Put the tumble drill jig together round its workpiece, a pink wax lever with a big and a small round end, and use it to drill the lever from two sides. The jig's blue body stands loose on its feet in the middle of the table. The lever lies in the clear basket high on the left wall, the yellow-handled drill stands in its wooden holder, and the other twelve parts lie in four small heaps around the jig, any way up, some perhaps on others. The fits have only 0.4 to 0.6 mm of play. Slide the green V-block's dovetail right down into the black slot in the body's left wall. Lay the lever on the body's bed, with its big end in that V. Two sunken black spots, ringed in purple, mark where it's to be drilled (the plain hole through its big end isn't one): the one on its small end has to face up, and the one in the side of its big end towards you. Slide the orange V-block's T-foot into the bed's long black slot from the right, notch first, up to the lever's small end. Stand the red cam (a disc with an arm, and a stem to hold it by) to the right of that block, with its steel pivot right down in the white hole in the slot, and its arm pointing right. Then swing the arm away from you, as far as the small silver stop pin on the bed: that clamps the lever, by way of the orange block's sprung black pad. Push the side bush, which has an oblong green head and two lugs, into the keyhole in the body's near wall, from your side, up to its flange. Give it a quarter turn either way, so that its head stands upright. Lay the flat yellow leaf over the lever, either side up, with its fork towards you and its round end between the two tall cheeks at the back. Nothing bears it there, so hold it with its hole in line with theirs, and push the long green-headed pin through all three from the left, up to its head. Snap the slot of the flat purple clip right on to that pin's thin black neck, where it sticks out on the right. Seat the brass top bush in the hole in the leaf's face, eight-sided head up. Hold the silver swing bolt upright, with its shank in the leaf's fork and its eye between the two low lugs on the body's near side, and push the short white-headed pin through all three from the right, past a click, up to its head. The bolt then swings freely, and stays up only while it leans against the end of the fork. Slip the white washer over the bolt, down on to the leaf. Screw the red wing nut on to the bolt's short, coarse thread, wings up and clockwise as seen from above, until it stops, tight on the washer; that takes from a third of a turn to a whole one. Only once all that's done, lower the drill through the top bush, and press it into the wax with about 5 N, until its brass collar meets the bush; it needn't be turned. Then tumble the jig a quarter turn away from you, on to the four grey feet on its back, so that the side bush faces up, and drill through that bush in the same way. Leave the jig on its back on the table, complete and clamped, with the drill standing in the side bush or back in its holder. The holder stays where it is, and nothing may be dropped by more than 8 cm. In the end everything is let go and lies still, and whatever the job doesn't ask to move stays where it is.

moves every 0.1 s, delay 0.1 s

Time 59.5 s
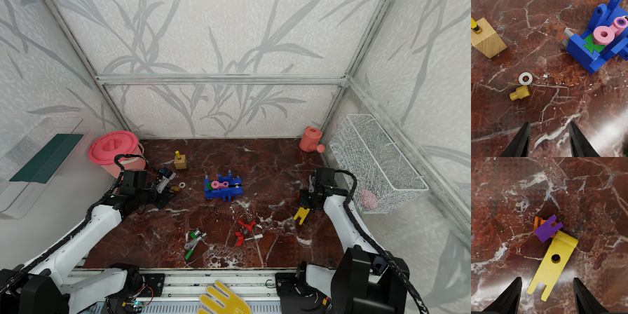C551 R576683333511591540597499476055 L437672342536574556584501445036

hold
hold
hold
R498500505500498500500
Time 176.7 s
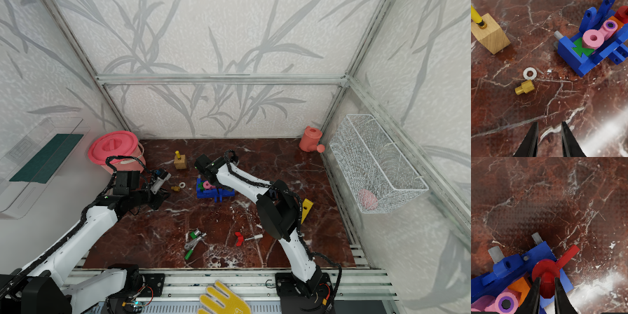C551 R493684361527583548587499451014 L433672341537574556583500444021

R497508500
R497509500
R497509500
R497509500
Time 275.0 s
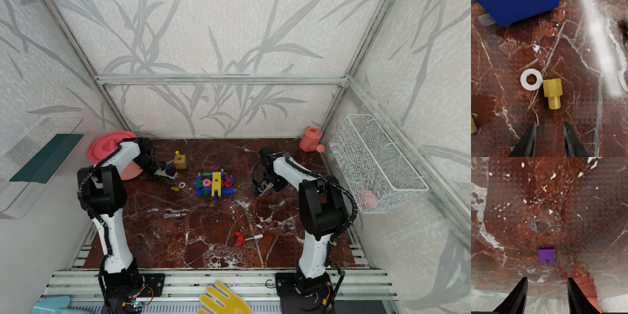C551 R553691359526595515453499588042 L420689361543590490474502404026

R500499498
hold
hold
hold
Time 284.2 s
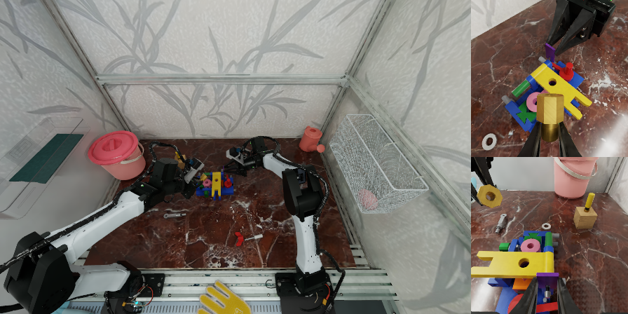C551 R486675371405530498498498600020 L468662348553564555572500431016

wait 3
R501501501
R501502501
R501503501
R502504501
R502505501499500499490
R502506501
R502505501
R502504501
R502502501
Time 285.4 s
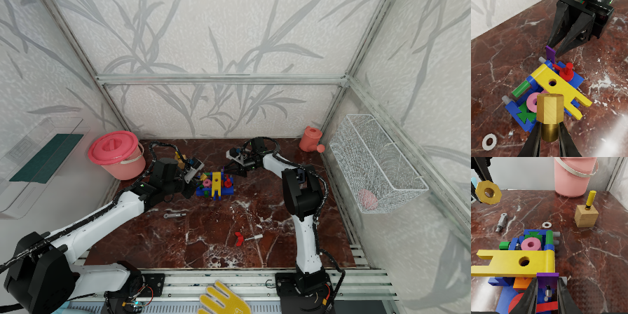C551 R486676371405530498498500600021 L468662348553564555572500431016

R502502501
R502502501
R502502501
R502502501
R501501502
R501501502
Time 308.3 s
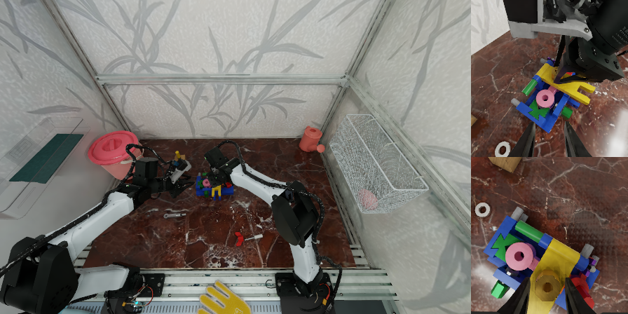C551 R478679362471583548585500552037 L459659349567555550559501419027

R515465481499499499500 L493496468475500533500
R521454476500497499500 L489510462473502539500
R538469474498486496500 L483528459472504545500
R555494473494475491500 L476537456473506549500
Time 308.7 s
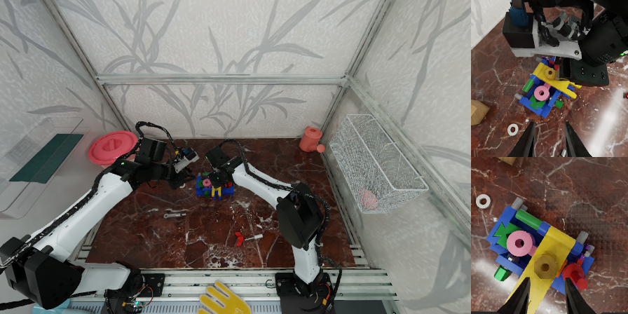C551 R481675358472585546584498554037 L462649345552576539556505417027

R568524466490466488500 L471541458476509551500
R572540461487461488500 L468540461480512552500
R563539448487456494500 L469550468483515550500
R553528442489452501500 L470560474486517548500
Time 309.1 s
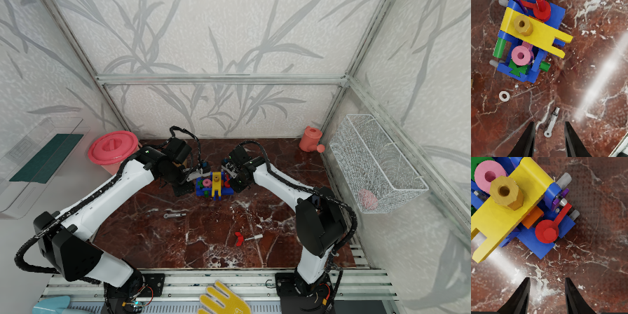C551 R504682351473592529568497574037 L459661335516597519544510411027

R545517436493451509500 L472564480489516542500
R540513433495452515500 L472564483492515537500
R532511429498454520500 L476550488495513529500
R525509426501456524500 L481538493498511523500
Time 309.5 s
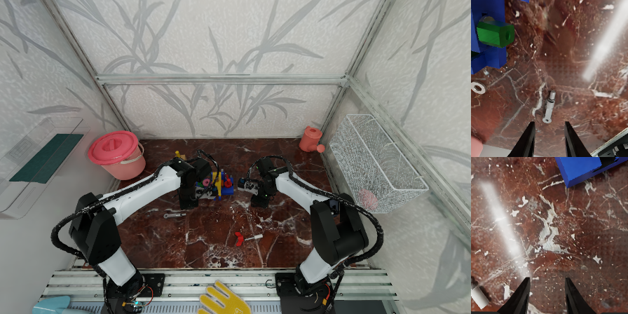C551 R523692334462592506534508594037 L452681327482598507525512404027

R514503430504461527500 L485527495499510518500
R507498436507466528500 L486523495499509516500
R499493447508473527500 L488515495498506513500
R495491454507478524500 L489508496498505511500
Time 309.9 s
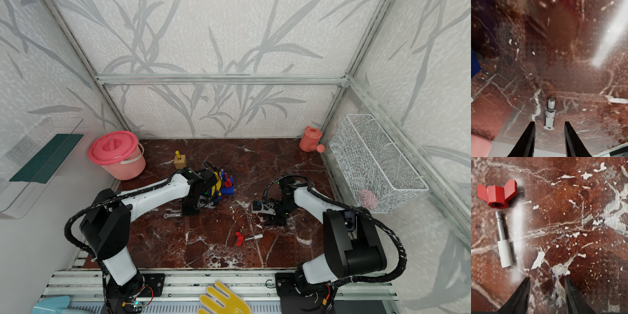C551 R531697316444583493500508600037 L450690326471595510516515402027

R493490462506483521500 L490504496498503509500
R493489467505487518500 L490502495497503508500
R493489474502492514500 L490502494497503508500
R493489480499495510500 L490502493496503508500
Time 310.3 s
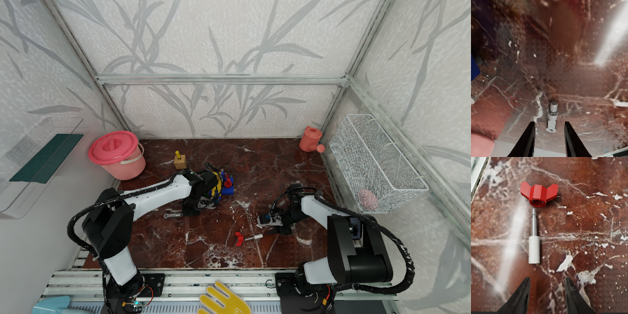C551 R531698309433574490483498599037 L449691327469594511515516402027

R493489484497497508500 L491502493496502508500
R494490484495499506500 L492502493496502506500
R494491484494500505500 L495500495498501504500
R495491484494500505500 L497498497
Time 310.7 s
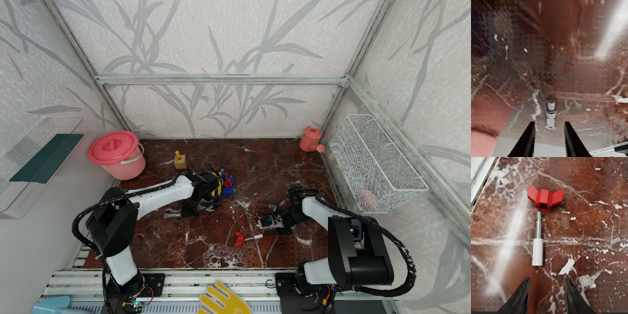C551 R531697308431572490480494598037 L447692326464593510512515402027

R496493485494500504500 L499498498
R497495488495500503500
R498498492496500502500
R499499496
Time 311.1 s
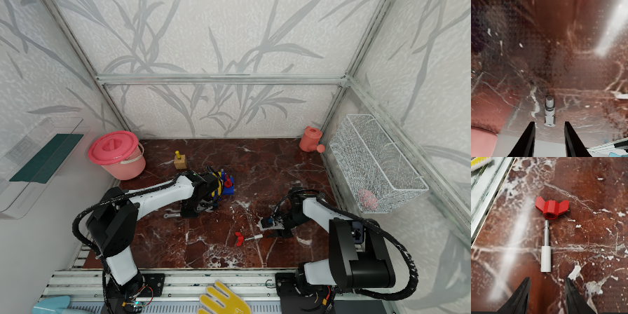C551 R529695305429569487480497598037 L447692325462592509511514402027

hold
hold
hold
hold
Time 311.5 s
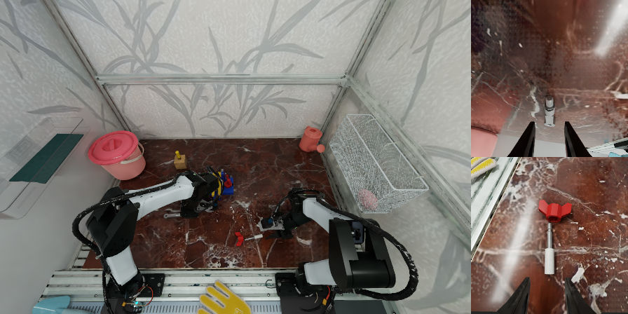C551 R529695304428568486480498598037 L447692325462592509511514402027

R498504501501500499493 L498502501500500497500
R496507502501499499493 L496505502501501494500
R493509502 L497507503501501494500
R492510503 L500507506502501494500
R490512502 L502508509503500494500
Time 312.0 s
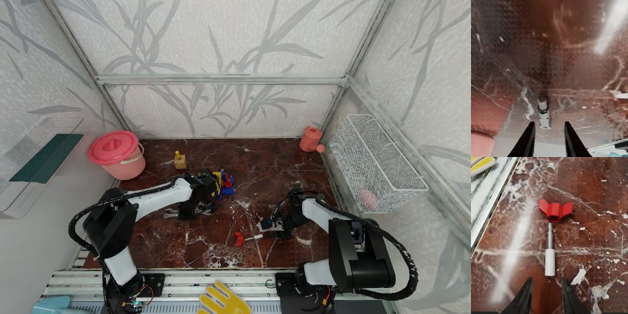C551 R528696303428568486479498598030 L444694323462592508510512401027

R489512503 L501511508503500495500
R489512504 L500511508502500496500
R490511504 L501509509502500496500
R491510504 L502508509502500496500
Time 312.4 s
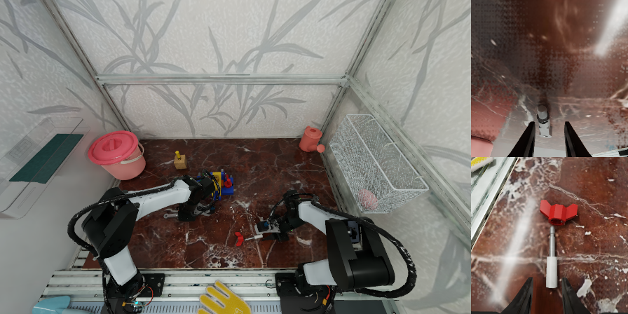C551 R526699303429569486478498598030 L444697324464593509509513401027

R491509504 L501509508502500496500
R491509505 L500510507501499497500
R492508505 L500509506501499497500
R493507504 L501508507501499497500
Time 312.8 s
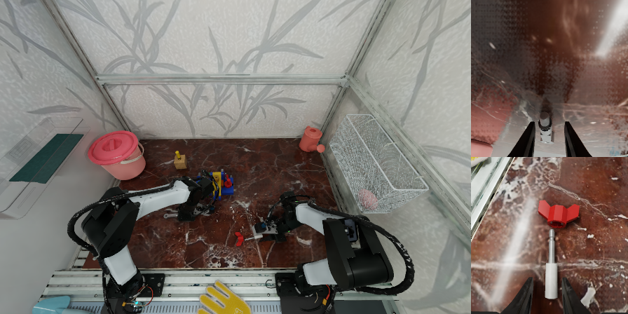C551 R524701302429569486479498598030 L443699325465593510509514401027

R494506504 L501509505
R495505503 L501507505
R496504503 L501506505
R496503503 L501505505
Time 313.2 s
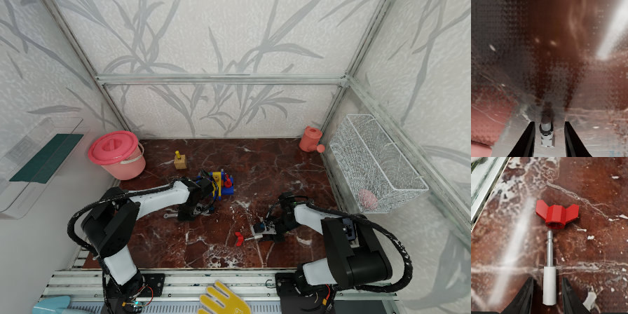C551 R523702303429569487479497598030 L443700325466593510510514401027

R496503503 L501505504
R497503502 L501505504
R498502502 L501505504
R499502502 L501504503
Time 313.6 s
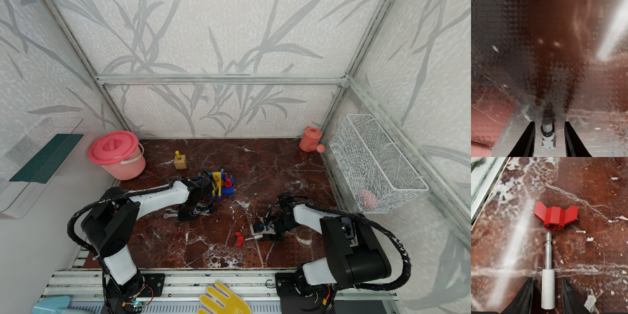C551 R522702303428568487480498598030 L443700325466593510510515402027

R500502502 L501504502
R501502501 L501502501
R501502501 L501501500
R501502501
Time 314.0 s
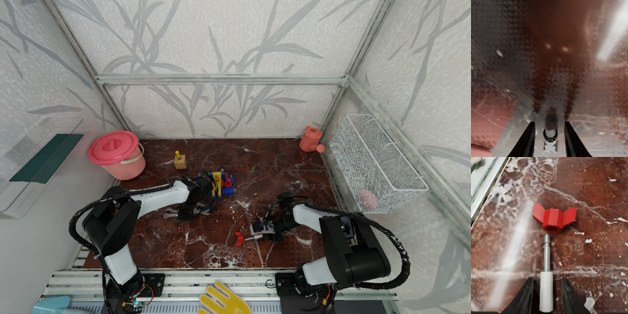C551 R521702303428568487480498598030 L443701326467594510510514402027

R502502501
R502502501
R502502501
R502502501
R502501501500500499476 L500500500500500500473
R502501501500500499476 L500500500500500500473
R502501501501500499489 L500500500500500500490
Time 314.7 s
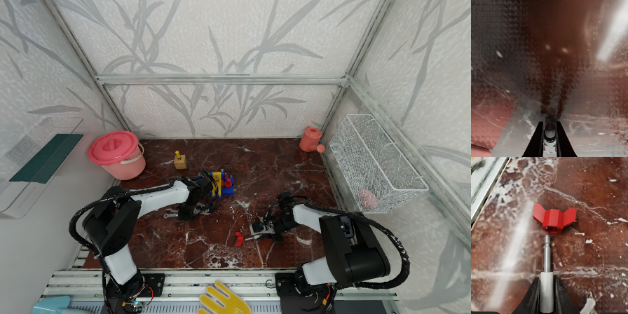C551 R521702303427567486480498598014 L443701326467594510510514402010

R502501501501500499495 L500499500500500500491
R502501501501500499495 L500500500500500500491
R502501501501500499495 L500500500500500500491
R502501501
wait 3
R501494501 L500493500
R501488501 L500487500
R501480502 L501479500500500499492
R500473502 L501472500501499498492
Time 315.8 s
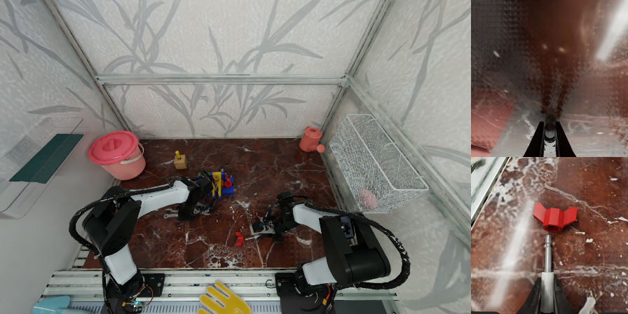C551 R522702303429569487480498598012 L443701326467594509510513401009

R497466507503500501490 L503469498501497492491
R495464509504501502490 L504469495502495486491
R492466515507501502490 L506472493502493482492
R489469520509501502490 L508478492502493480491
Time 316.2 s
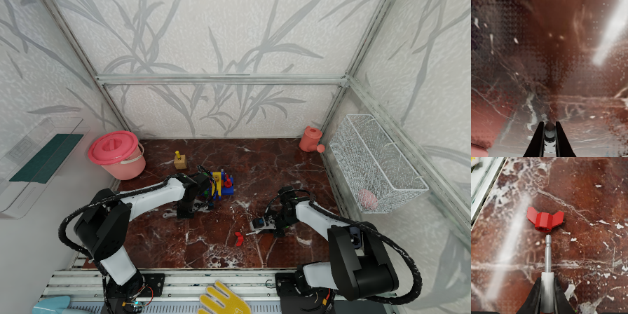C551 R523695307431572491479492598012 L444695326474596509514513402009

R487476527512501502490 L509486489500494480492
R485481532514502503490 L512489491500494479492
R483485538517503504490 L515488494502494477492
R481486542519504504490 L517486496504494476492
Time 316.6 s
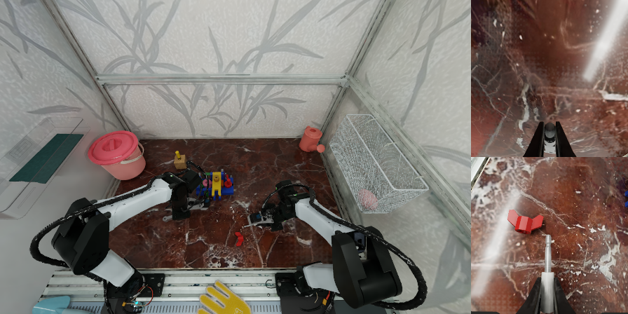C551 R521691314432574499479482596012 L445691322490599506523508403009

R480486545520504505490 L518484497505495475492
R479487546520504506490 L519482498505495474492
R478487545520504507490 L520480499505495473492
R477486543520504508490 L521478499506496473492
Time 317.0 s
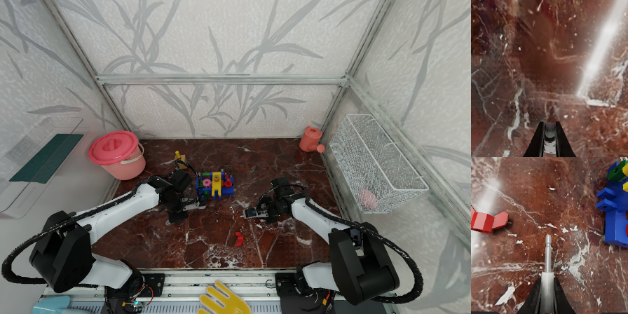C551 R517692326433573514481466592012 L448688320511599507529504404009

R477486539520504509490 L522476499506497472492
R478487536519503509490 L523475500507498471492
R480489531517503509490 L524473502507498471492
R480489530517503510490 L525472503508499471492
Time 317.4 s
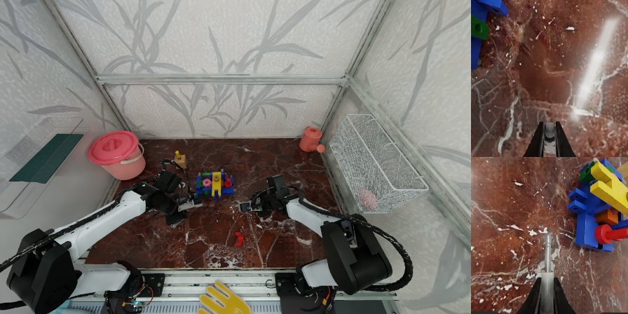C551 R512691337432567528486450585012 L452684318533594511534499406009

R481490526515502510490 L526470505509500470492
R481490523514502510490 L526470506510501470492
R483491519513501509490 L527468508511502470492
R484492516512501509490 L528467510512503471492
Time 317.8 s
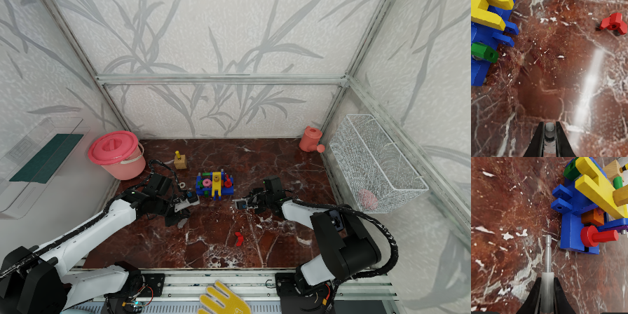C551 R509693344430561538490440579012 L456679318553583515535495406009

R485492513511501509490 L529466513512504471492
R485492512510500508490 L529466515513505472492
R485491510509500508490 L529468517513506474492
R486491509508500508490 L528469518513506475492
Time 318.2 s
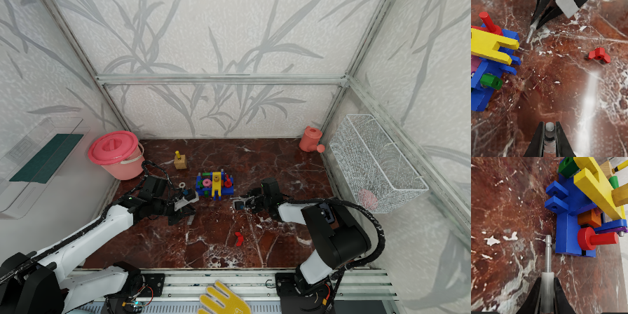C551 R506696347429556543493434575012 L462674319571568518532493405009

R486492506507499507490 L528474520512506478492
R486492505506499507490 L527479520510506480492
R484492503506499506490 L527482520510506482492
R484493502505499506490 L528483519510506483492
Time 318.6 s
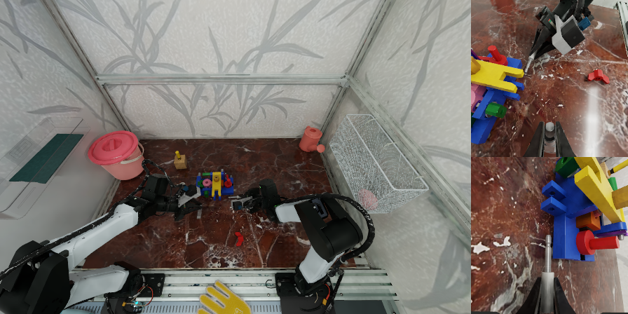C551 R504697349429553546495431572012 L469672324581555519527493404009

R484493501504499506490 L527484516510506484492
R485493502503499506490 L525484514510507485492
R486493501503499506490 L523484511510507486492
R486493501502499505490 L522484510510506487492
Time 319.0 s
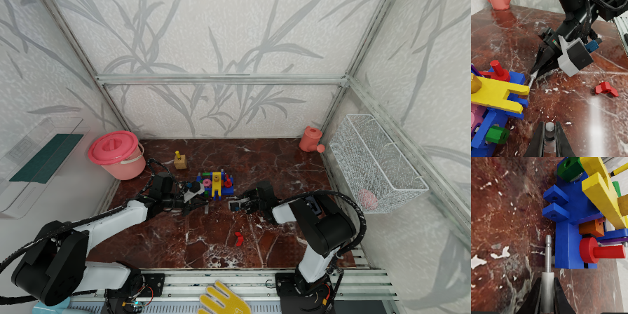C551 R501699349428552547495430571012 L474673329587546518524492403009

R488491501502499505490 L520484508509506488492
R491489501502499505490 L519485507508506489492
R492488502503499505490 L516487508508506490492
R492488502503498505490 L515488509508506490492
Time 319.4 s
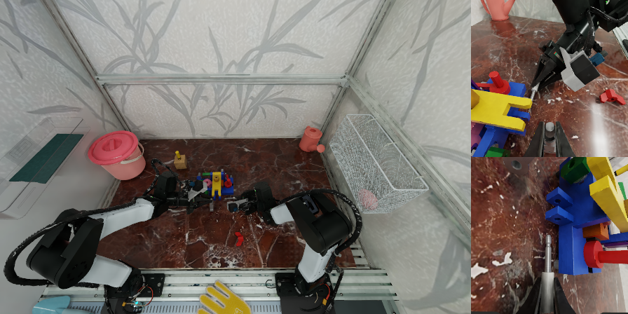C551 R500700349429552547496430571012 L478675332590540516521493402009

R492488502503498505490 L513487510508505491492
R492489501502498505490 L511484511508504492491
R493490501502498505490 L510481509508504493491
R494492500501498504490 L509480511508503493491
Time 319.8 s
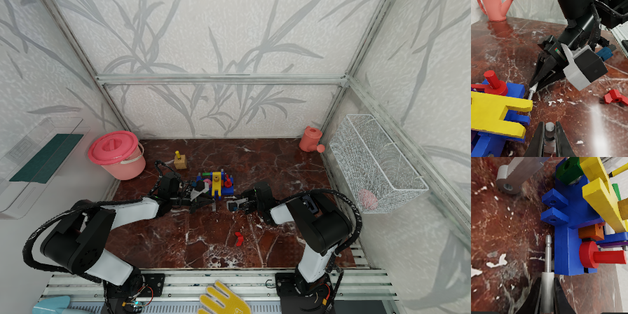C551 R499699349428550548497429570012 L479678333591538514518492402009

R495494499501498503490 L508481512508503494491
R497497499 L507482510508503494491
R498498499 L507482510508503495491
L506484511507503495491
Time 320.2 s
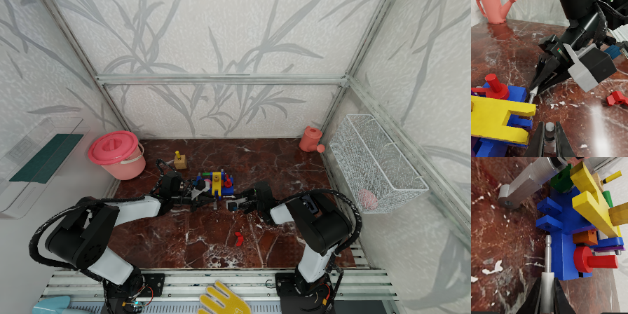C551 R498697349426547548498428569012 L480678334592537513517493402009

L506484510507502495491
L505484509507502495491
L504484507507502496491
L504484507507502496491
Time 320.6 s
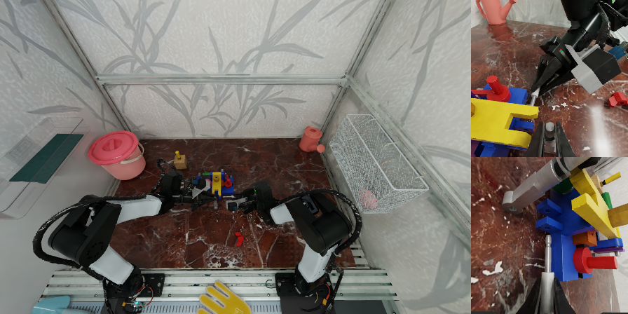C551 R498697349426547547498428569012 L481678335592536513517493402009

L504484507507502496491
L504484507507502496491
L504485506507502496491
L503489503505501497491
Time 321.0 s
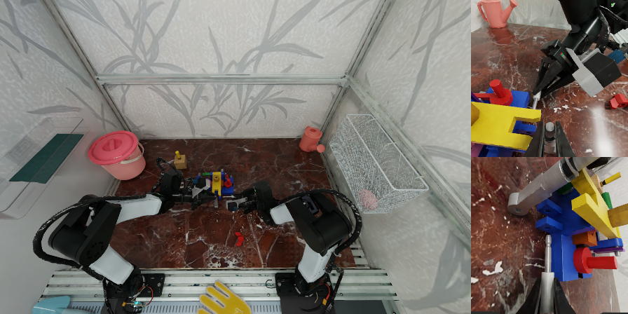C551 R498697349426547547498428569012 L481676336593534513516495401009

L501493501503501498491
L500496500
L500498500
hold
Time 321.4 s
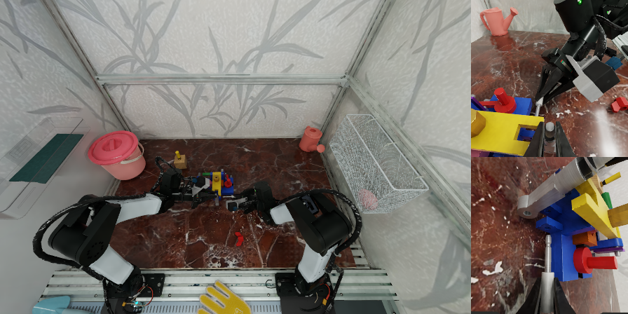C551 R498697349426547547498428569012 L482674337594532513515497401009

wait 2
R499500500 L500499502
L499499502
R498500499 L499500502
L499501502
R499500500 L499502501
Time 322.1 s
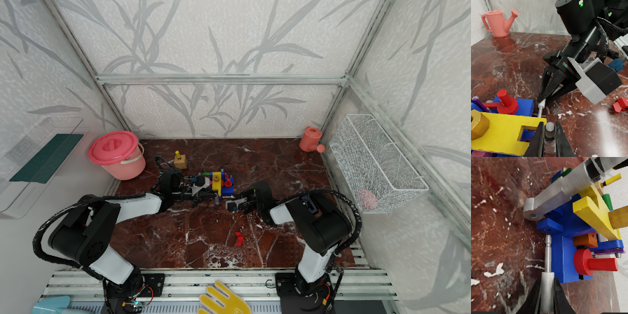C551 R497697349425547547498428569012 L482673337594531514515498401009

R499500501 L499502502
R499500501 L499503501
L499504501
L499505500
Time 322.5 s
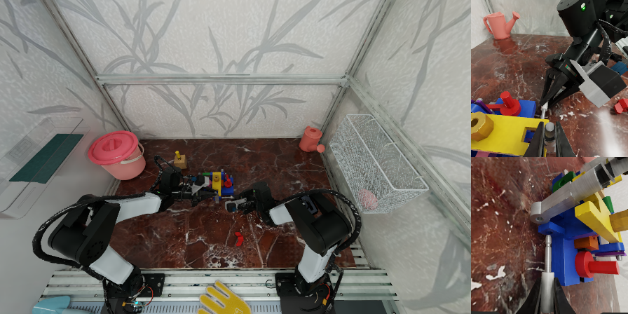C551 R497697348425547546497428569012 L482673338594531514515499401009

R501500502 L499505500
R501500502 L499506500
L499506500
L499506500
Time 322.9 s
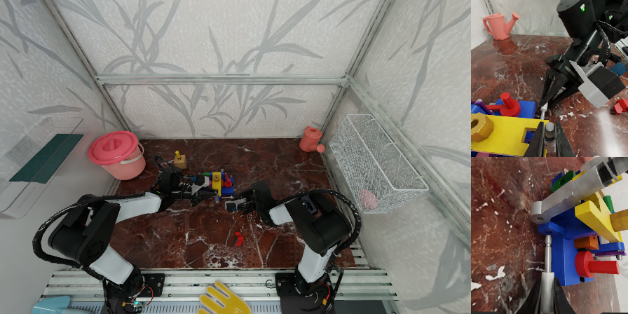C551 R497697348425547547498428569012 L482673338594530514514499401009

L499505499
L500503499
hold
hold
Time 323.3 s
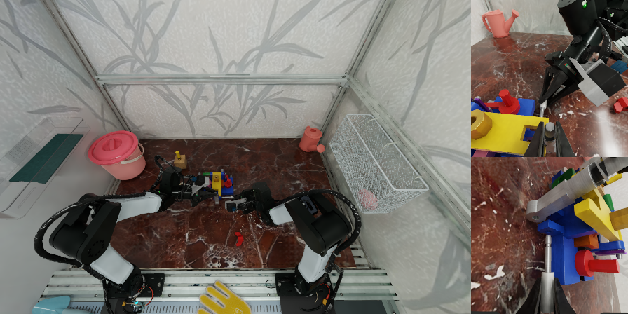C551 R497697349426548547498428569012 L482673338594531513515498401009

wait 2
R499500501 L500501501
R498500501
R497500501 L500501502
R497500501 L500501503
R497500501 L500500504
